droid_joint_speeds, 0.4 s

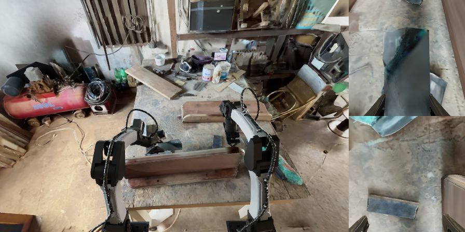R joints 8 127 117 -83 13 99, 419 -264 112, -3 -24 -97, -100 3 2, 92. L joints -4 117 77 -38 47 72, 399 130 67, 10 -74 -66, -99 -15 2, 54. Camera -83 42 872, 67 1 -75, 0 -100 -2

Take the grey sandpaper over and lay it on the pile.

[0.00, 0.00, 0.00, 0.00, 0.00, 0.00, 0.00, 0.38, 0.12, 0.07, -0.36, -0.02, 0.57, 0.62]
